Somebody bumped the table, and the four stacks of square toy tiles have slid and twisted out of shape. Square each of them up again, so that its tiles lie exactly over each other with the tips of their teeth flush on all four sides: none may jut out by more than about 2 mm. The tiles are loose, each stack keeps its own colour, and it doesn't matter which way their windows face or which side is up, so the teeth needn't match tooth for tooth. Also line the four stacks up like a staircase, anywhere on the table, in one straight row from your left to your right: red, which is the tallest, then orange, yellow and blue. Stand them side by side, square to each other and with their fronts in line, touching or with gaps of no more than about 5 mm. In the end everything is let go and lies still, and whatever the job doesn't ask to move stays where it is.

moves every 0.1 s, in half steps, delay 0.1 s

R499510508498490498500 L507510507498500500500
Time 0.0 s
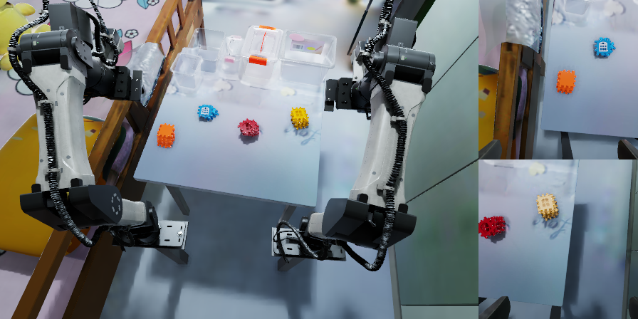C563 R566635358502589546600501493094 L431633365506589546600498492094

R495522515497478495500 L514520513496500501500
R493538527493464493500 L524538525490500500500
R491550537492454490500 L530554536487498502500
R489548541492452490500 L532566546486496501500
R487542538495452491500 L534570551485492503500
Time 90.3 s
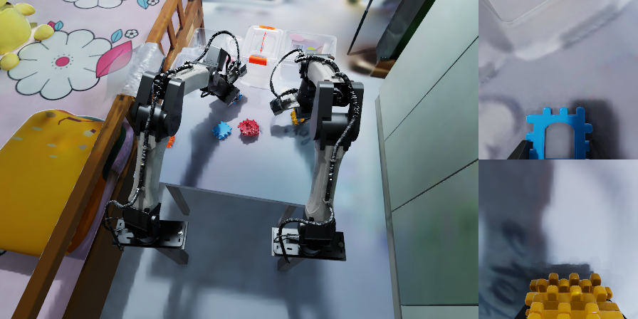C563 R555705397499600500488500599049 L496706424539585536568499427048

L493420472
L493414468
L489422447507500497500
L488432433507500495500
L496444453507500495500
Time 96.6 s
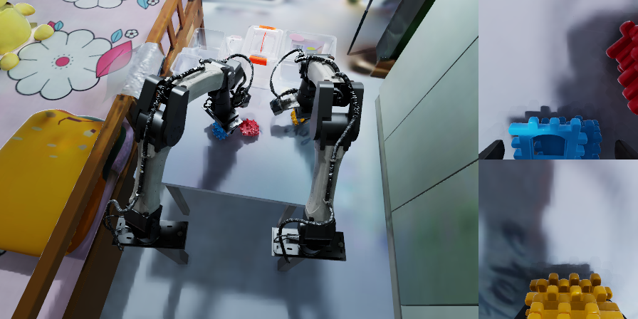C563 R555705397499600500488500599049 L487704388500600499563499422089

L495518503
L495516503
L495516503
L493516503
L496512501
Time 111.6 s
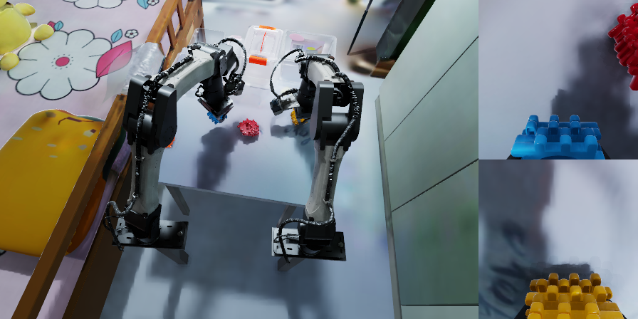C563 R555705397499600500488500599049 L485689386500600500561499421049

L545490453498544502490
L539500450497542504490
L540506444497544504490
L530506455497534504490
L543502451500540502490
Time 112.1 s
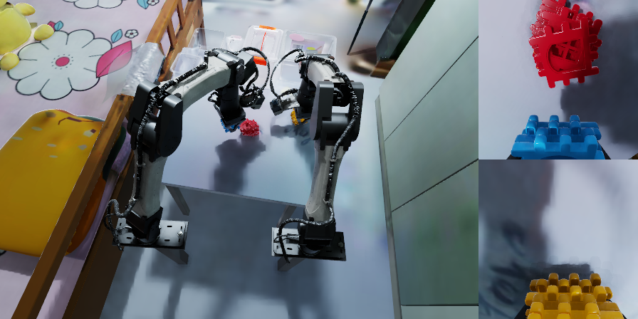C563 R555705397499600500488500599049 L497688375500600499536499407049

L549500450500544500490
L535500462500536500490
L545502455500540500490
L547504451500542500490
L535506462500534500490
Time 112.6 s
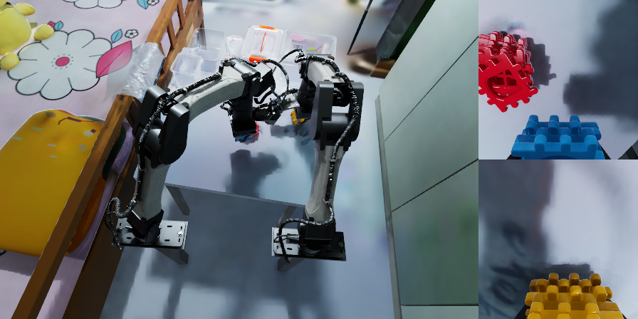C563 R555705397499600500488500599049 L504688367499600499516499401049

L535528462502536500490
L532546469502534500490
L525544482502528498490
L523548496505520497490
L519552507505512495490
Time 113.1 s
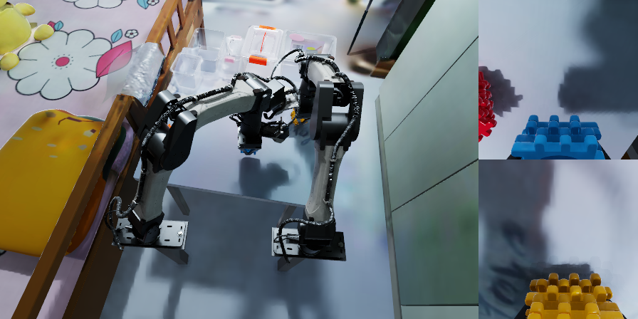C563 R555705397499600500488500599049 L509693360498600498499498400049

L513556508503508496490
L515552509503506496490
L514550511502506498490
L511550508502506500490
L509552506500506500490
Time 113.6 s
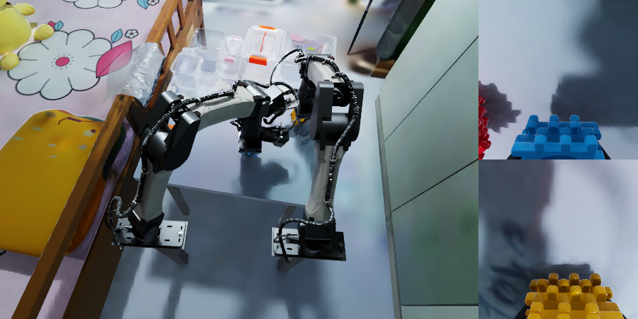C563 R555705397499600500488500599049 L510698360500600500498500400049

L506556503500506502490
L506552503499506504490
L506550503499506504490
L506550503497506504490
L506550501497506504490
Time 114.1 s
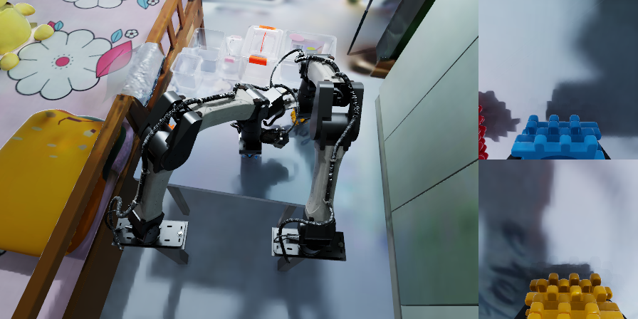C563 R555705397499600500488500599049 L510700360501600500497500400049

L504550501497504504490
L502546500497504504490
L502542500497504504490
L502540500497504504490
L502538500497504504490
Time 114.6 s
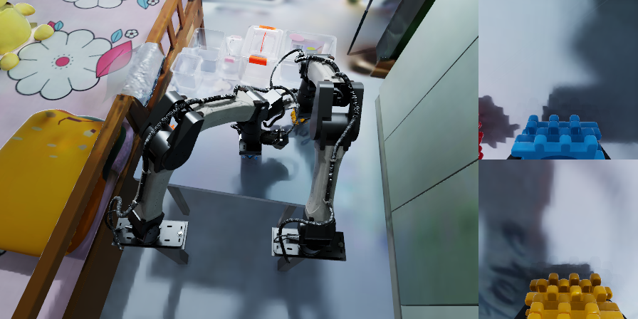C563 R555705397499600500488500599049 L510701361501600501497501400049

L502538500497504506490
L500534498497504506490
L500520498
L502504500
L504498501
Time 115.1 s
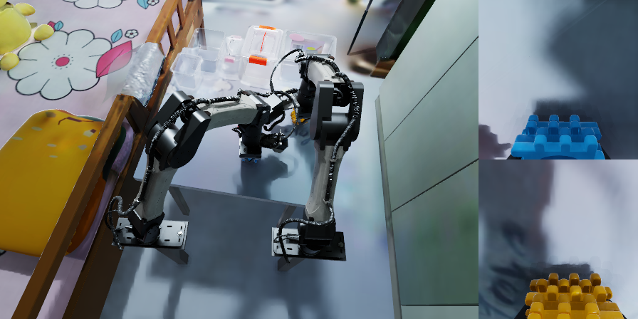C563 R555705397499600500488500599049 L510707360499600499496499400049

hold
hold
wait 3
L502498502500502500514
hold
L502500502500502500496
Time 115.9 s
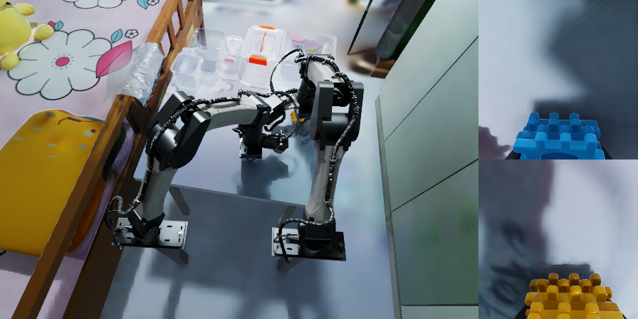C563 R555705397499600500488500599049 L511707360499600499495499400061

L502498500500498500495
L502500500500498500495
hold
L502498502500500500518
L502498502500500500520
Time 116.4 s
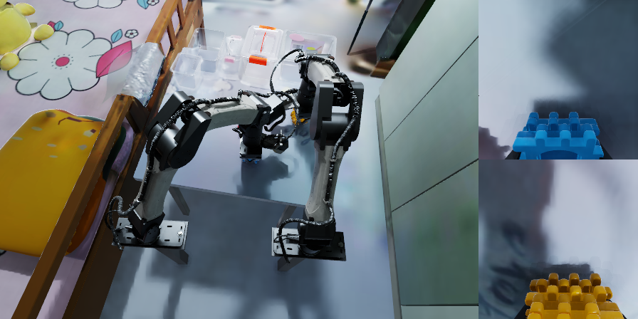C563 R555705397499600500488500599049 L511707360499600499494499400065

L502498502500500498511
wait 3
L498494500
L498488500
L498480500
L498472500
R500490500 L498458500
R500480500 L496446499
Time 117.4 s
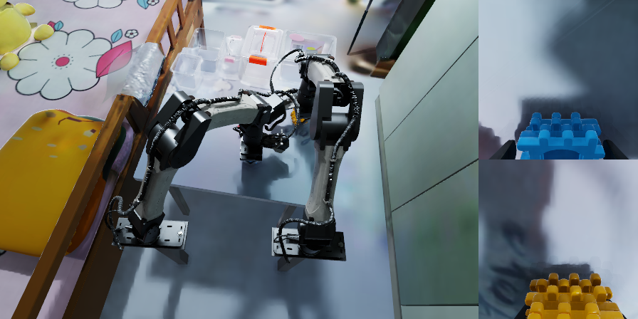C563 R555705397499600500488500599049 L511706361499600499494499400070

R500464500 L496432497500502500524
R500448500500502500490 L492422497500502500524
R496424497500506500490 L476406498500504500513
R492408490500508500490 L457394501
R474416475500510500490 L430410506502508500500
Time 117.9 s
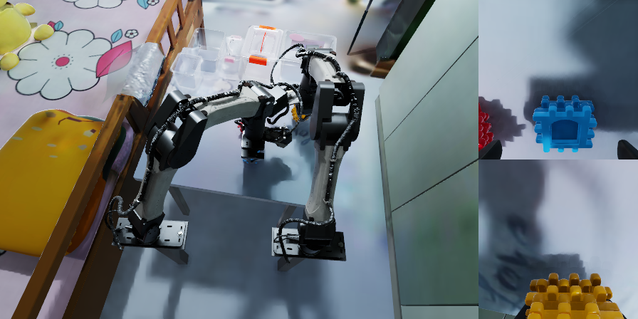C563 R555698398499600500489500599049 L511696361499600498493498400093

R454426459500510500490 L408432512502508500500
R444438451500508500490 L403458511500508500500
R437458444498510500490 L398482504497510504500
R437474442498512500490 L400490503497512504500
R442484447498512500490 L408490504498514502500
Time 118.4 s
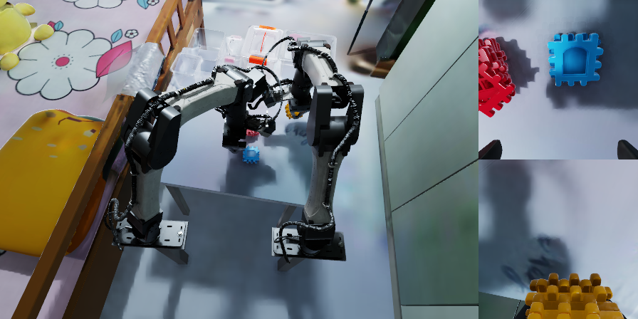C563 R545690391499600498492502600049 L495689365499600499491498400093

R441482453502514498490 L411484511500514498500
R440480461506514499490 L410482515502514498500
R443480466508514499490 L417486512503514496500
R440480469510514500490 L416486514505514497500
R438482469512514500490 L414488513505514497500
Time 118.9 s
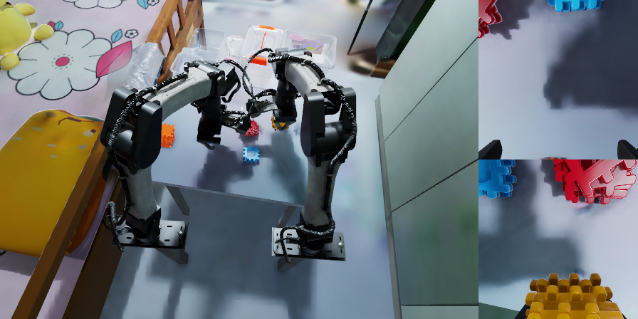C563 R532690379500600495497505600049 L476689369498600497486497401093

R442482469510514500490 L420488514505514497500
R440482469512514502490 L418488516505514497500
R438482469512516502490 L416490516505516497500
R442484469510514502490 L421490510505516497500
R438484469510514502490 L417490510504516499500
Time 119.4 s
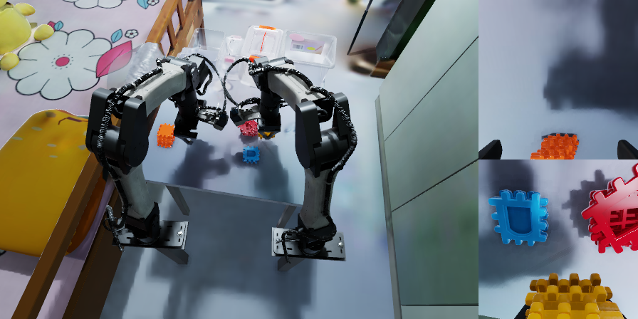C563 R519690371501600495501505600049 L460689374499600497482497402093

R437486468510514502490 L417490512506516499500
R442488469510512502490 L423490511506516499500
R446486472509510504490 L428492507504514499500
R453488477509510504490 L438494505504514499500
R462488483509510504490 L451494503504512499500
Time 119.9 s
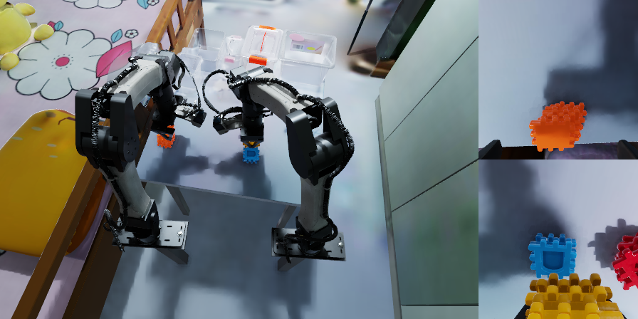C563 R510690364501600496503504600049 L446689377499600497477497403093

R468494486509508504490 L461504501504510499500
R473496491509506504490 L471510501504508499500
R477496494509506504490 L476514500
R480498498509504504490 L483518495
R484500501509504504490 L487520494
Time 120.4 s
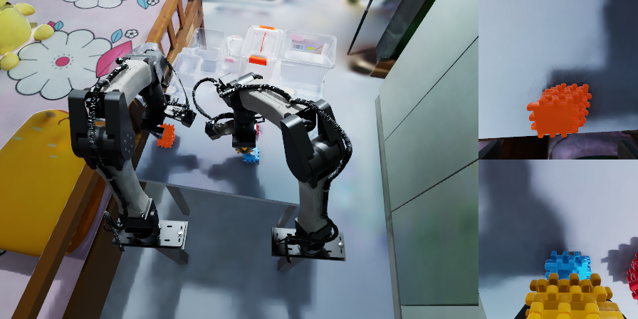C563 R505692360502600496505504600049 L441690379499600500474500404093

R487500504509504504490 L489522492
R489500504509504504490 L491522492
R491502506509502504490 L491524492
R493502507508502503490 L494520491
R493500507508502503490 L494516491
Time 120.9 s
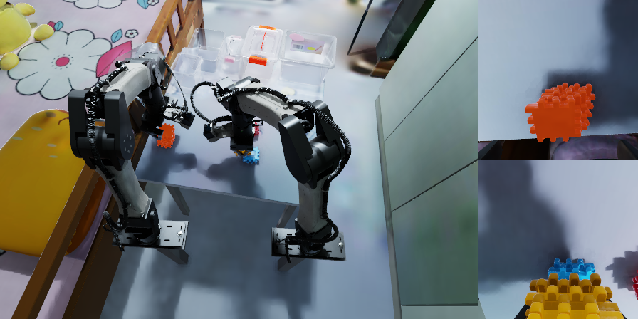C563 R504694360501600496506504600049 L440692379499600501473501404093

R493498507508502503490 L494514491
R493496507508502503490 L494512489
R493496505508502503490 L494512487
R493494507508502503490 L494514487
R493494505508502503490 L494510489
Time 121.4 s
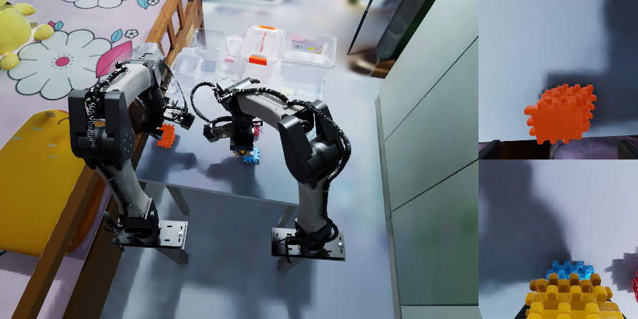C563 R504694360501600497506503600049 L440693378499600500473500404093

R495492505506500503490 L497504495
R497492506
R499492504
R499494504
hold
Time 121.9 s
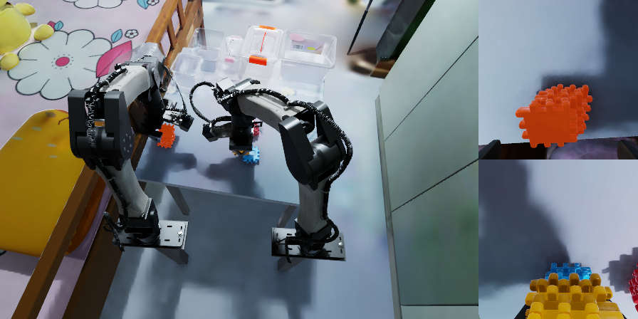C563 R503693360500600499506501600049 L439694378499600500473499404093

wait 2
R487500504
R475502504
R458508507
R448518509
R462544508
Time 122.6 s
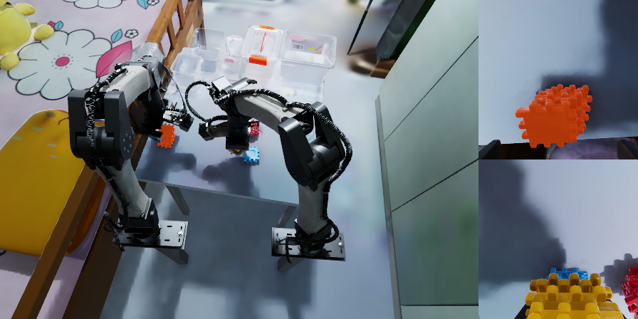C563 R497692361498600502505498600049 L439694378499600500473499404093

R479564504495502495490
R493558505495504495490
R500558502496502497490
R504560499494502497490
R507560497495500495490
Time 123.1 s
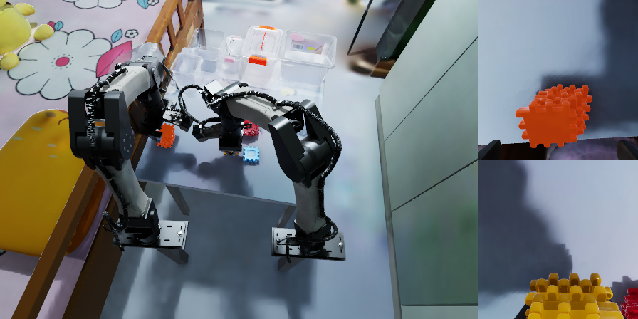C563 R495697362498600502506498600049 L439694378499600500473499404093

R508554499495500495490
R512550500495500495490
R514548499493500495490
R515546497493500495490
R517544497493500495490
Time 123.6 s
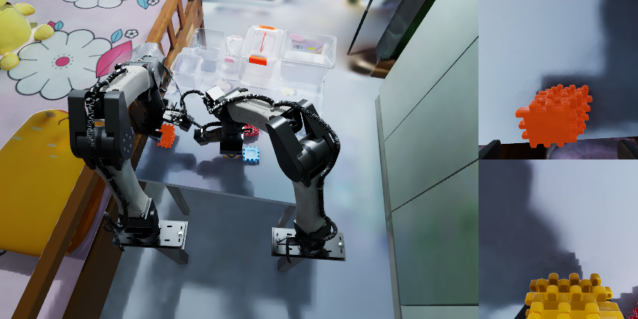C563 R495701361497600503506498600049 L439694378499600500473499404093

R519544497493500495490
R519540497493500495490
R516536499493500495490
R513532498493498495490
R513532498493498495490
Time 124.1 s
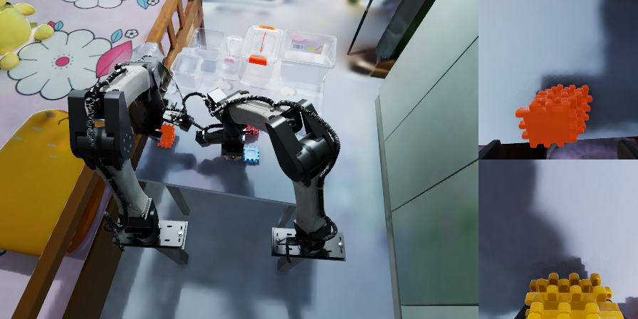C563 R496703361497600503506498600049 L439694378499600500473499404093

R513532498493498495490
R513532498493498495490
R511528496493500495490
R507518495
R502506498
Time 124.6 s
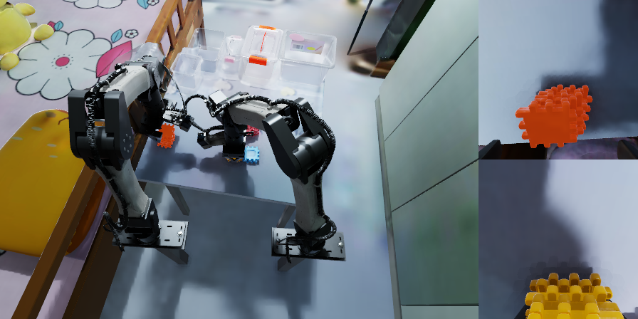C563 R498707361500600499506501600049 L439694378500600500473499404093

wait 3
R502500500
R504500501
R504500499
R506500499
R504500499
hold
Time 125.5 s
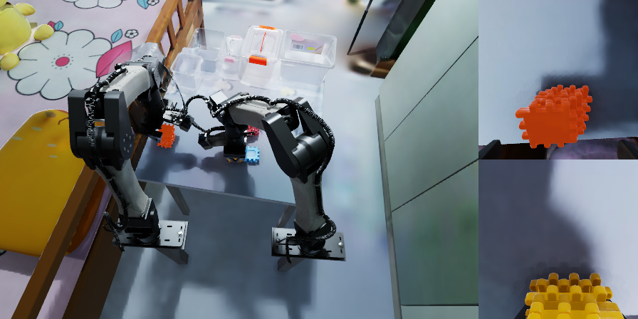C563 R498707361500600499506501600049 L439694378500600500473499404093

hold
hold
hold
R500498500502500502514
R500498502
R500496502502500502496
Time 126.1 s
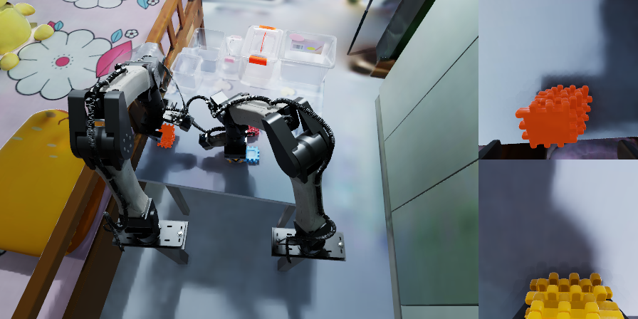C563 R499707361500600499506501600058 L439694378500600500473499404093

R499496504502500500495
R500496502502500500495
R498496502
R498496502500500500517
R498496500500502500520
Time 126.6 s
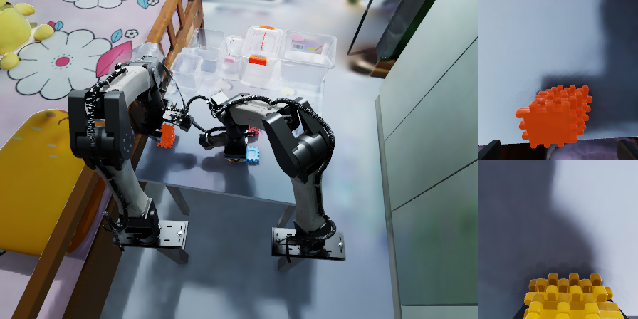C563 R499707361500600499506501600059 L439694378500600500473499404093

R498496500500502500511
R498496502
R498496502
R498496500
R498496502
R498496502
R498496500
R498496500
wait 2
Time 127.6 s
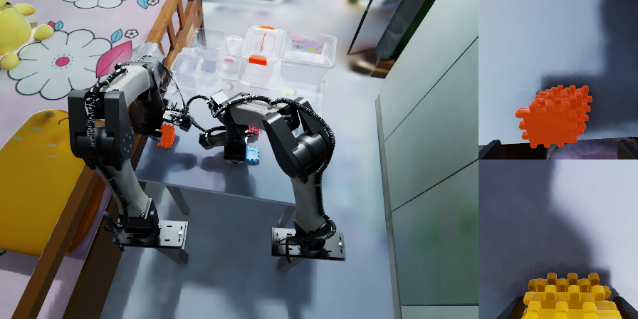C563 R499707362500600500507500600070 L439694378500600500473499404093

hold
hold
hold
hold
hold
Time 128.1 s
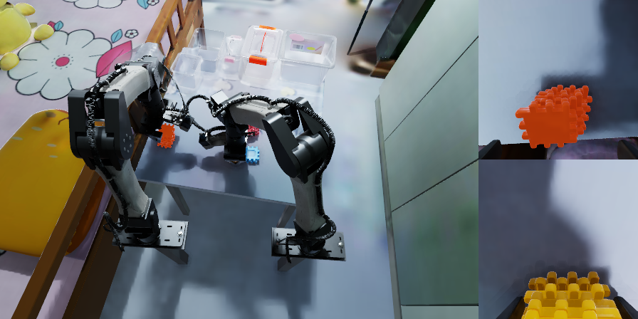C563 R499707361500600499507501600070 L439694378500600500473499404093

hold
R500494502
R500490502
R500482502
R500476500
R502464498500500500524
R502456498502500502524
R502446498502506502513
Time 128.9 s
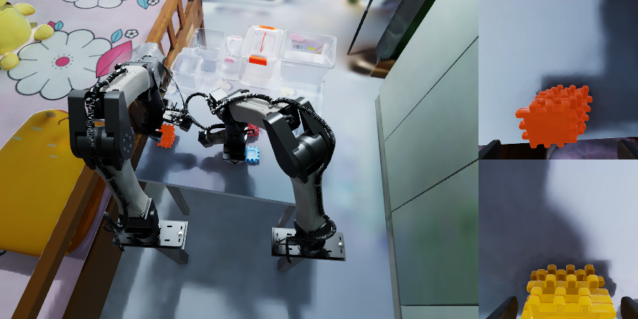C563 R499702362500600499507501600093 L439694378500600500473499404093

R502440498502512502500
R505442505500528500500
R510448510500540500500
R517460519498548500500
R523470529498554500500
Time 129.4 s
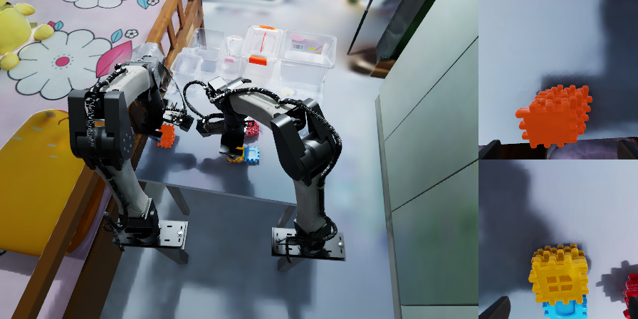C563 R499692365499600501525499597094 L439694378500600500473499404093

R526482535498556500500
R526496537496556497500
R526510537494556497500
R524522539492556497500
R524526539491556496500
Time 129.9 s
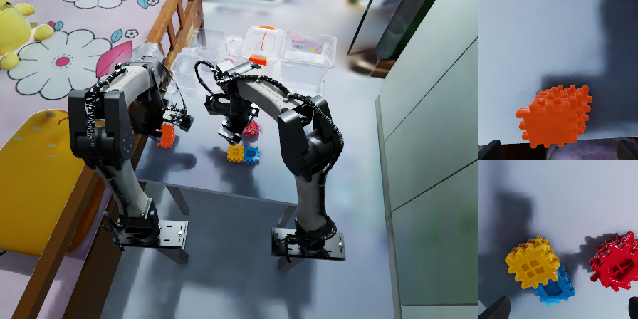C563 R502688373498600503556499583094 L439694378500600500473499404094

R524524539492554497500
R518522525492540497500
R517524521492536499500
R513526519492532499500
R512526522494532499500
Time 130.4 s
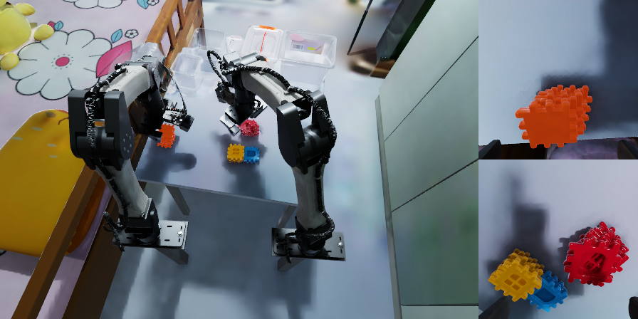C563 R505688379498600503573499568094 L439694378500600500473499404093

R511526516494524497500
R510526514494516497500
R510528514494510499500
R511532516494508499500
R510530514494506499500
